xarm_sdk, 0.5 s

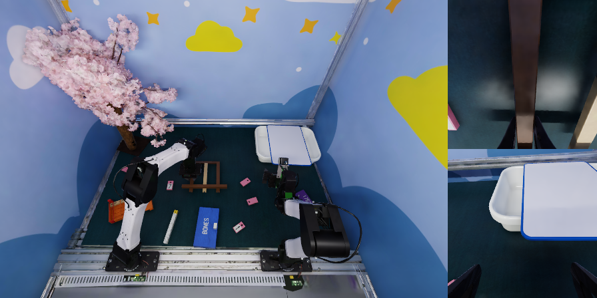R 376 -315 93, 91 -1 -42, -3 -100 -5, 96. L 366 105 34, -4 3 -100, 1 -100 -3, 18. Camera -135 -51 894, 63 -1 -78, 0 -100 1
right.set_servo_cartesian([376.0, -314.7, 93.1, -173.1, -65.2, -7.9])
right.set_gripper_position(846)
left.set_servo_cartesian([366.1, 105.4, 34.2, -178.2, 2.0, 0.4])
left.set_gripper_position(161)

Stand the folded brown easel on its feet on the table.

right.set_servo_cartesian([376.1, -314.7, 93.1, -173.1, -65.2, -7.9])
left.set_servo_cartesian([370.4, 102.0, 60.2, -179.6, 0.2, 0.3])
left.set_gripper_position(0)
